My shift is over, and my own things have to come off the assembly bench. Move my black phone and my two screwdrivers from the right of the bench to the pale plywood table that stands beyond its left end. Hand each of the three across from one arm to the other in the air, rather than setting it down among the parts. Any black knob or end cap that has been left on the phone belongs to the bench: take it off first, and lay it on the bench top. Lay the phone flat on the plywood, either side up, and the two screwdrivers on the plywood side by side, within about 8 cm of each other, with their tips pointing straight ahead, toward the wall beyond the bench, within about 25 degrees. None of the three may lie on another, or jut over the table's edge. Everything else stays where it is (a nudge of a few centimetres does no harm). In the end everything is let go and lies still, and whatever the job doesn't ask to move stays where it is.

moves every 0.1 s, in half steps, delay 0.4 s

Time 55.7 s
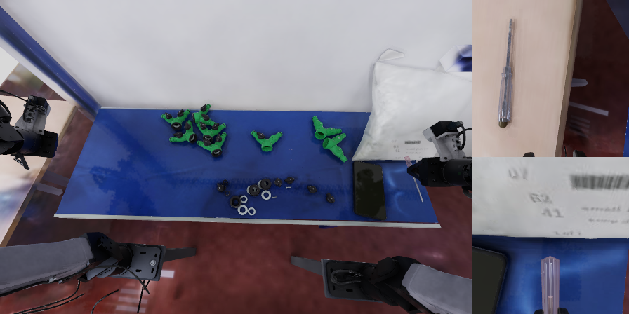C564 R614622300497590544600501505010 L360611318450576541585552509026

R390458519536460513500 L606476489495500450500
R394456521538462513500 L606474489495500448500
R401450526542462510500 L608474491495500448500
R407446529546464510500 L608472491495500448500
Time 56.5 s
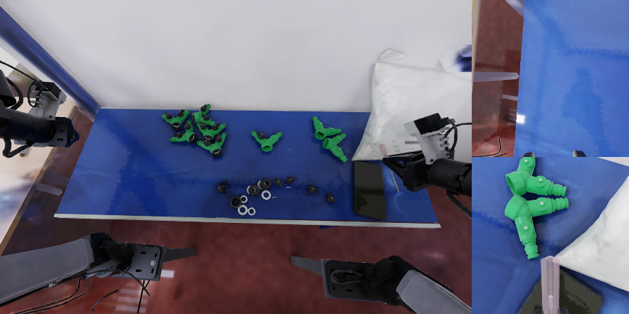C564 R589610302473573562593503536010 L385606319482590539598517507026

R411436530546470512500 L608464489487498447500
R411436528546470512500 L608462489482496446500
R411434528548470512500 L607466487478496444500
R413430528548470512500 L607472485470494444500
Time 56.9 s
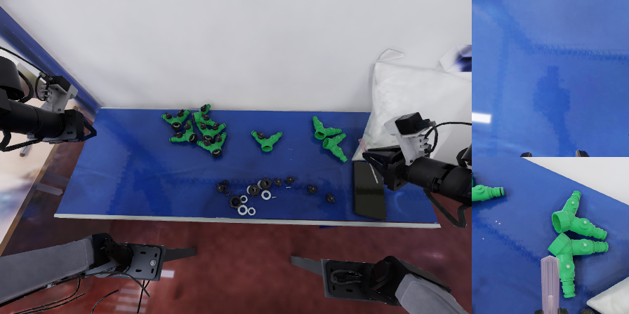C564 R573606305459560568585499552010 L401603320502592538600495506029

R413428528548470512500 L605474483466494442500
R413426528550470511500 L605470483464494442500
R413428526550470511500 L604466480462492441500
R412432524548470514500 L604462478458492441500
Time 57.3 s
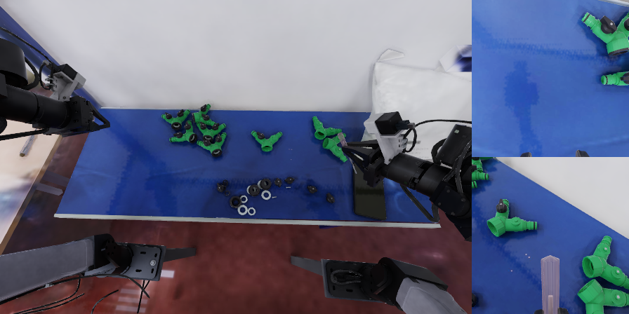C564 R561603308448550569578494563010 L413597322518591536597478507029

R414432524546470514500 L602460478456492442500
R414428524548470514500 L600458478454492444500
R414426522550470511500 L598458476454492444500
R414424518552470513500 L595454475452492444500
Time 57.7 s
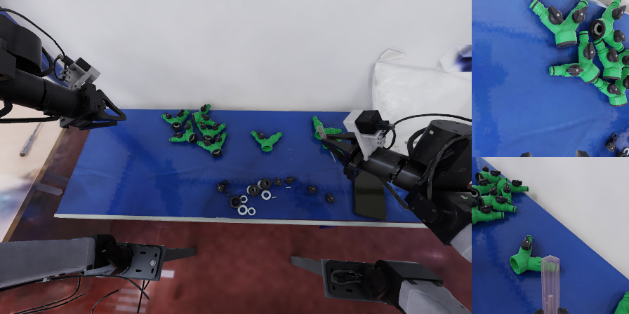C564 R545597311434534567567485573010 L427593323540588526589456514029

R414420518552470513500 L593452475450492444500
R416412520555470515500 L592450477450492444500
R414404520557470514500 L590450477448492445500
R412396522559470516500 L586448480448492445505
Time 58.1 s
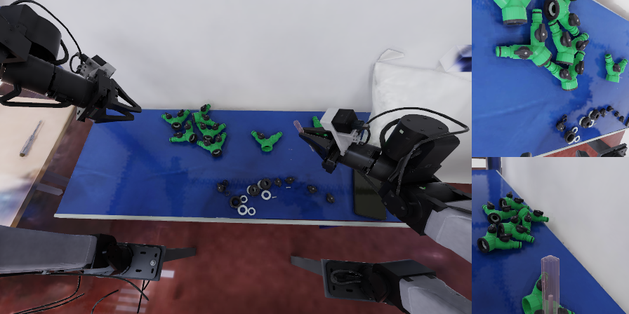C564 R533595313425524561557478579010 L438589324555582516579443523029

R412396518559468516500 L584444482448492445505
R413402516559468516500 L582442483446492445500
R415408512557468516500 L580440483446492445500
R418414507555470515500 L575440486446492449500
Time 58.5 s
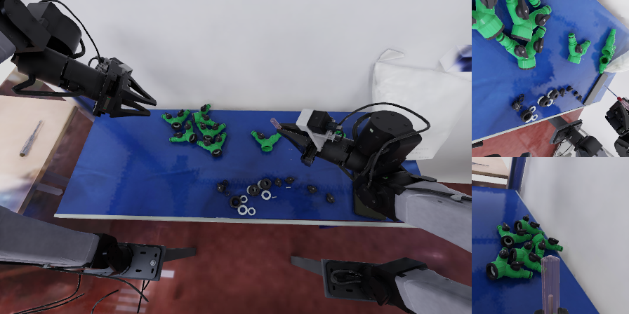C564 R520592316416514552547469583010 L450584324571570505565432535030

R430420504552472513500 L565444489451492452500
R442428502548476512500 L555448492456494458500
R464442499540484509500 L539458493463494467500
R469450498535486507500 L532464498468496470500
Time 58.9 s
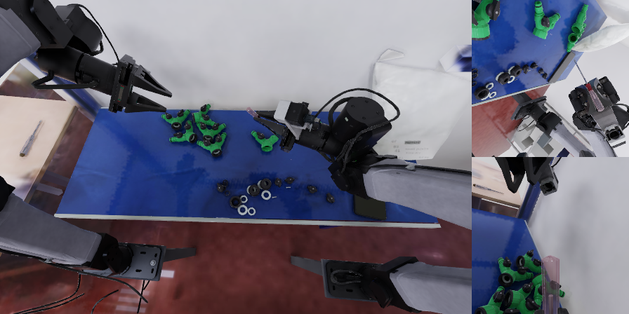C564 R504585320408500539535457583010 L463578323585553495548428550034

R471454496531486508500 L530466498472496474500
R470456500531486508500 L528468500474496473500
R472460500529488506500 L526470500476496475500
R475464497527490506500 L524474501477498477500
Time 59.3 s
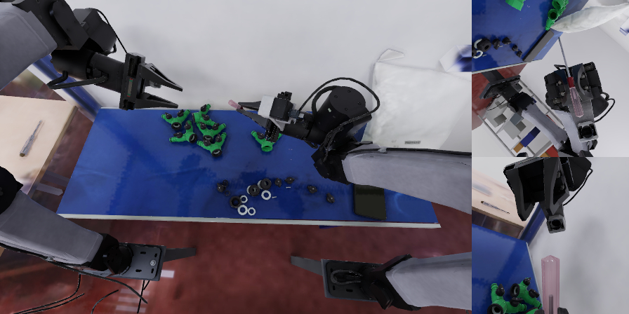C564 R498580320405493531530449581010 L468575322590542491539430560034

R475464497527490506500 L522476499477498477500
R476466499525490507500 L522478497477498477500
R478466501525490507500 L520480497477498479500
R484468498523492505500 L516484496479498481500
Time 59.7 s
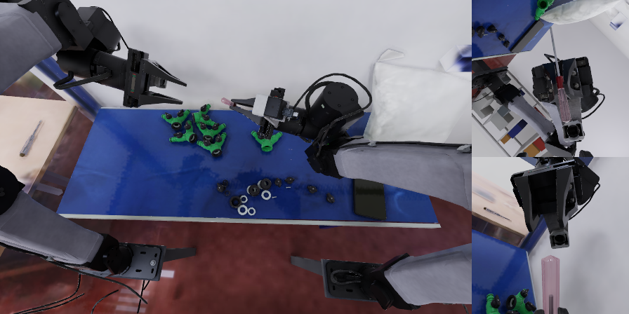C564 R494578321404490526527445579010 L471572323593536490533431564034

R490470497521494505500 L511482494481500482500
R494472497521496505500 L509482493484500484500
R494472497519496503500 L507482491486500486500
R494474499519496503500 L507484493486500486500
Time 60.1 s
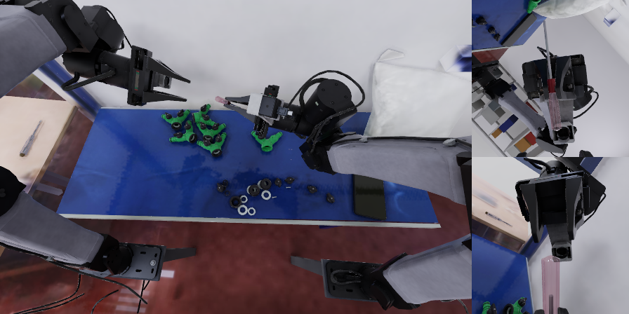C564 R491577321403488523525443578010 L473571323594532490530432567034

R494474499519496503500 L507484491486502488500
R494480499515498504500 L507486491488502489500
R497490496508498503500 L505490493489502491500
R498496498 L501494496493500495500
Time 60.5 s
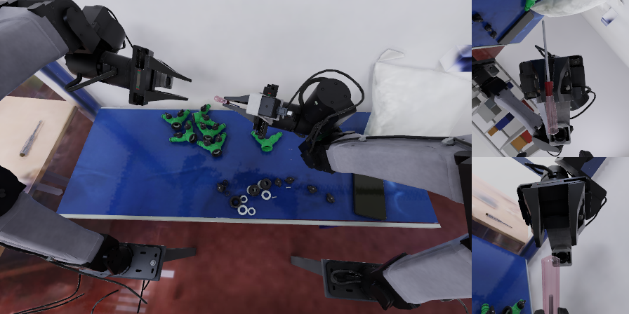C564 R491576321403488522525441577010 L474571324595530490528433569034

hold
hold
hold
hold
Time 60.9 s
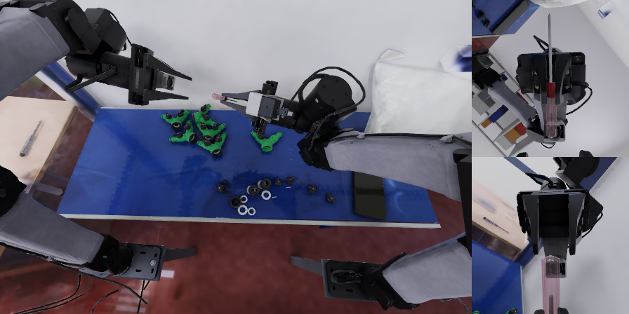C564 R490574321403485519524436573010 L475569322596525488526435572034

hold
L517500494
L534500485
L547498477
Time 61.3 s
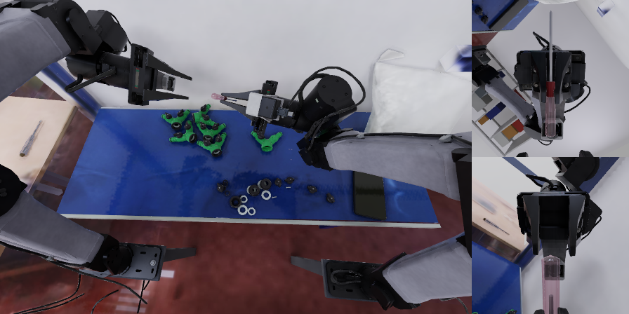C564 R490573321403484518524436573010 L475569322596524488525436572034

L545482478508500499500
L537470489514496500500
L524474501514494500500
L521484503512494500500
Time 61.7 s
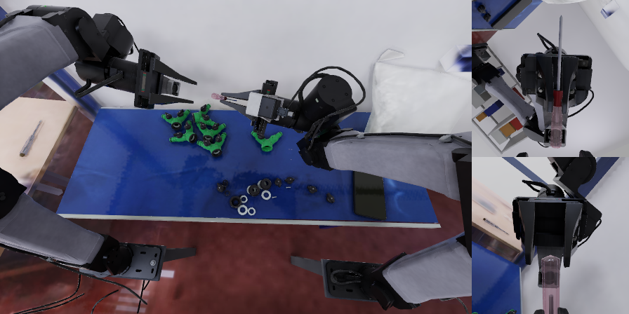C564 R490573321403484518524436573010 L478572320596524486526440575034

L519488503512494502500
L518490501512494502500
L516486500515494504500
L512486502517494504500
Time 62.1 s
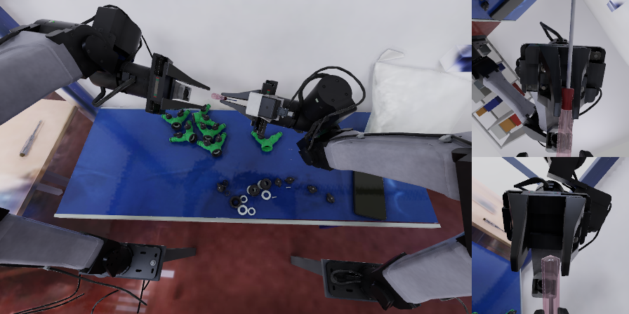C564 R490573321403484518524436573010 L485570317596522484526440576034

L512486502517494504500
L512488502515492504500
L508488503515492504500
L505486503516492502500
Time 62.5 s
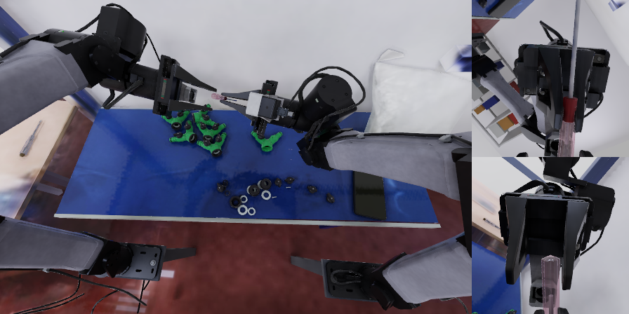C564 R490573321403484518524436573010 L487571316596522483527441576034

L501484506516492502500
L499486504516494502500
L499486504516494502500
L499486504517494504495
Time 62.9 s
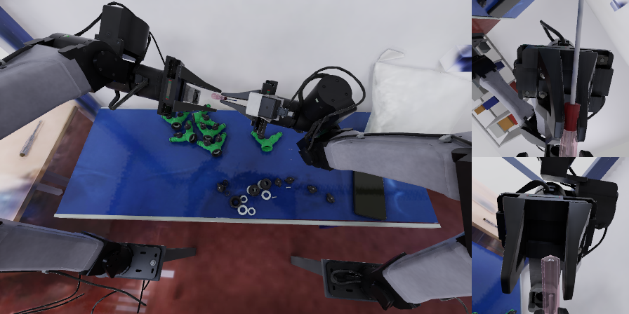C564 R490573321403484518524436573010 L489571316596522483527441576034

L499488504514494502495
L501492504510496503490
L501498504504498501490
L501504504500500502490
